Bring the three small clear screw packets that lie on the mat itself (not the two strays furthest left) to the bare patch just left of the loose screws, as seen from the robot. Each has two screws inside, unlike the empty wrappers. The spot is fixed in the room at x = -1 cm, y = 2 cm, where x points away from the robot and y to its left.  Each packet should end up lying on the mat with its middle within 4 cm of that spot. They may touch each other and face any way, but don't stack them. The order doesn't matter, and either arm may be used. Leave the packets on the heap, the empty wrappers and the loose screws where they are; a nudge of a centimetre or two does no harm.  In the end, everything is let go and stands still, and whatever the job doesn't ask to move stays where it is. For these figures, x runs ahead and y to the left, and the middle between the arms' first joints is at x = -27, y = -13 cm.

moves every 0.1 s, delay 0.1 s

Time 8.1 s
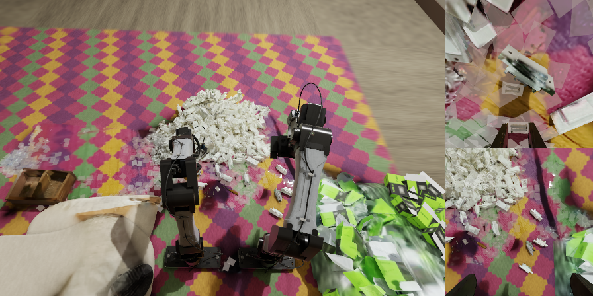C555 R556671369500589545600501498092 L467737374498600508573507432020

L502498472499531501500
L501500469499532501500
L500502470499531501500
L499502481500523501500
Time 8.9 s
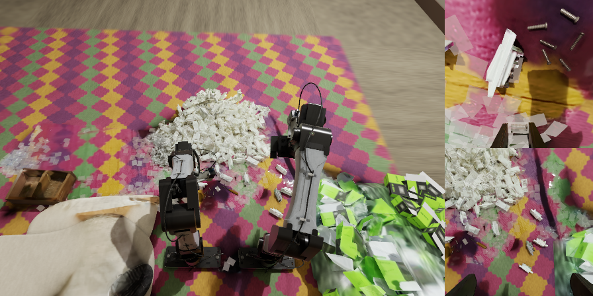C555 R556671369500589545600501498092 L467738359500600505536504407021

L498508495501520500500
L499508495501520500500
L499506498501515500500
L498506501500509500500
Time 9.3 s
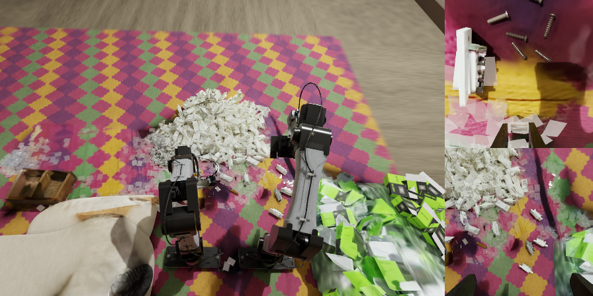C555 R556671369500589545600501498092 L467740356500600504519504402021

L498508503499505499500
L498510502498503499500
L499513501497502499500
L499511501497502499500
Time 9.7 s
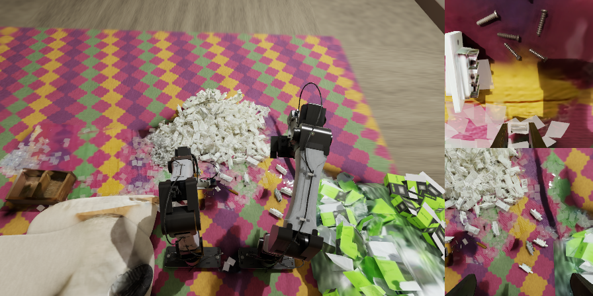C555 R556671369500589545600501498092 L467741357500600504516504401021

L499509500498501499514
L499507501498501499512
L499506501499501499507
L499506501
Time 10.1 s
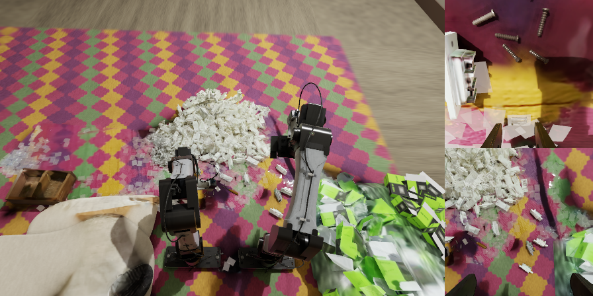C555 R556671369500589545600501498092 L467742357500600503516503401033

L499506501
L499505500
L500503500
hold
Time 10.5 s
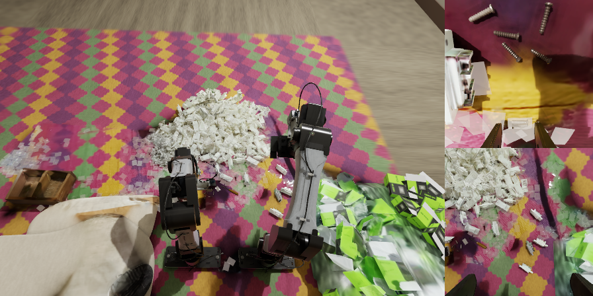C555 R556671369500589545600501498092 L466743357501600502515502401033

hold
hold
L501490500503500500500
L501480501506500500500
L501475510508493499500
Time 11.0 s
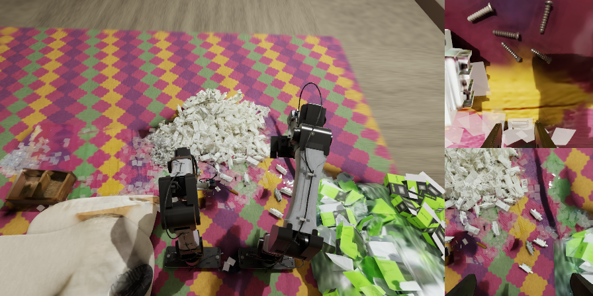C555 R556671369500589545600501498092 L466742357500600504515504401033

L502474519508486497500
L502479533506481494500
L502479547508477493500
L502486549506477493500
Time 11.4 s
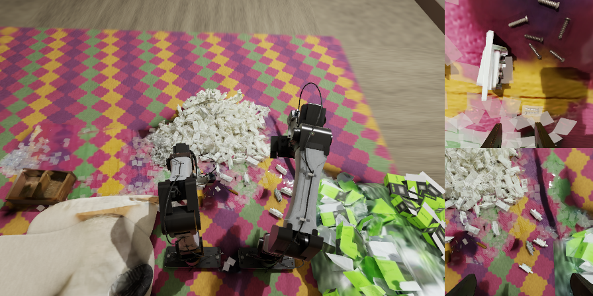C555 R556671369500589545600501498092 L467737365503599510530509405033

L503490543505478493500
L503491537504481494500
L503492532505483494500
L503492530505484495500
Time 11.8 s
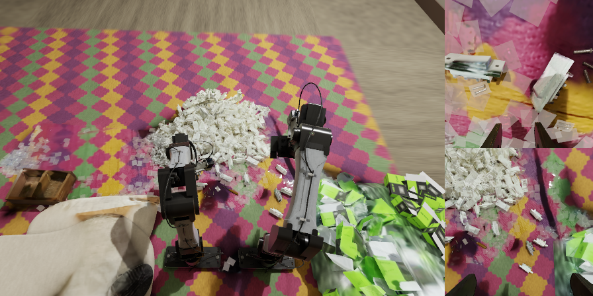C555 R556671369500589545600501498092 L467737373506599512545508411033

L503492527505486495500
L502492525505488496500
L502491523505490496500
L502492521505489496500
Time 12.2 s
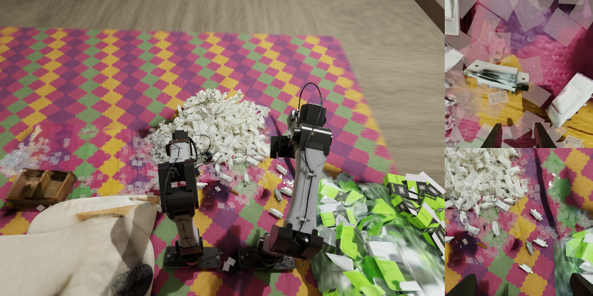C555 R556671369500589545600501498092 L468738378509599514556507417033

L501492521505488495500
L501492521504486495500
L500492520504487495500
L500491517504490497500
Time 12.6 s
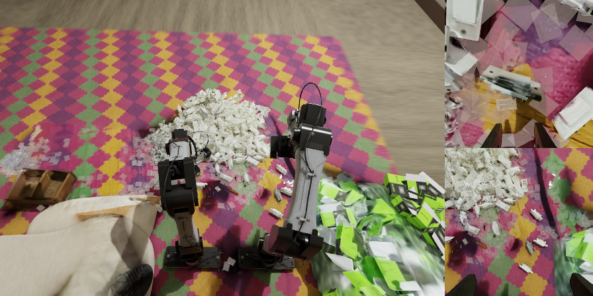C555 R556671369500589545600501498092 L468739380511598516563506423033

L500491514504494498500
L500490513504496499500
L500490513504497499500
L500491513504498499500
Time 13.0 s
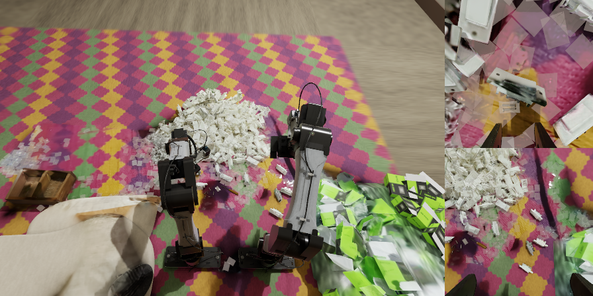C555 R556671369500589545600501498092 L468738381511598517567505426033

L500492510503498499500
L500496505
L500498502
hold
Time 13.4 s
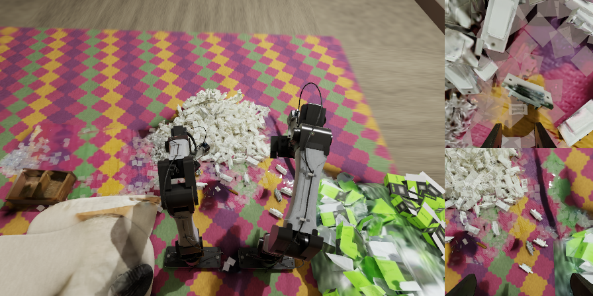C555 R556671369500589545600501498092 L469737383512597520568507427033

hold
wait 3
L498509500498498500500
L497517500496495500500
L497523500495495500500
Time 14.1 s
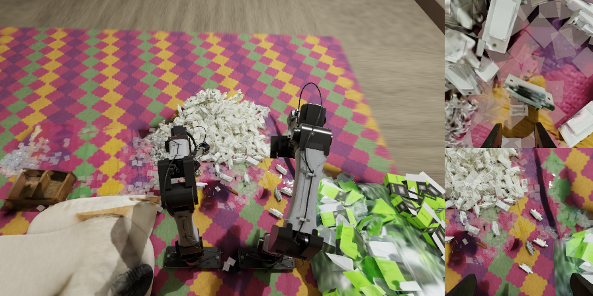C555 R556671369500589545600501498092 L468739383512598519569505428033

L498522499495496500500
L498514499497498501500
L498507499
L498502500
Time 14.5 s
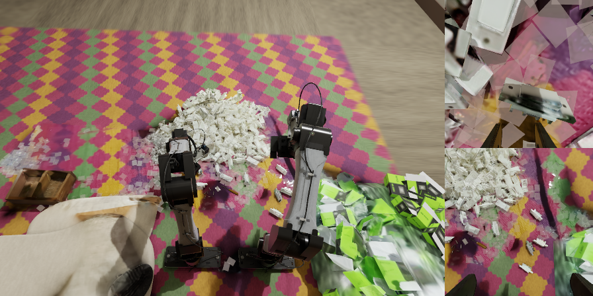C555 R556671369500589545600501498092 L468744384512598515571502430033

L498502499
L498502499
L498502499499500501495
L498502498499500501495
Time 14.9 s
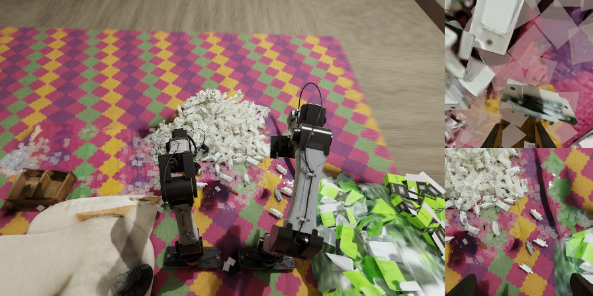C555 R556671369500589545600501498092 L468744384512598515571502430030

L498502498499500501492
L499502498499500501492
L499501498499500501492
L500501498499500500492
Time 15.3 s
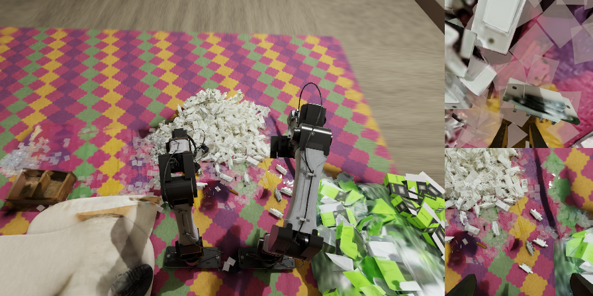C555 R556671369500589545600501498092 L468744384511598515571503430019

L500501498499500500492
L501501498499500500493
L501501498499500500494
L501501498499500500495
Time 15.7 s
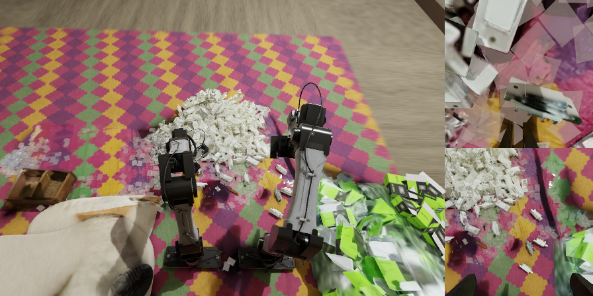C555 R556671369500589545600501498092 L468744384511598515571503430007

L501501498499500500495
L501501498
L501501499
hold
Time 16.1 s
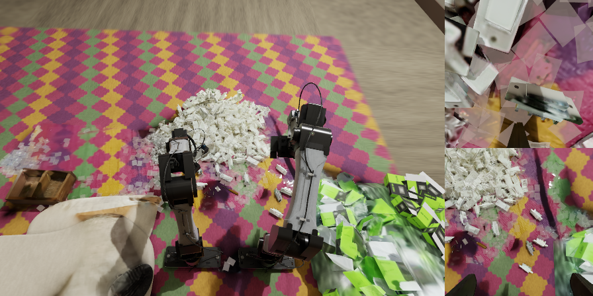C555 R556671369500589545600501498092 L468744384511598515572503430000

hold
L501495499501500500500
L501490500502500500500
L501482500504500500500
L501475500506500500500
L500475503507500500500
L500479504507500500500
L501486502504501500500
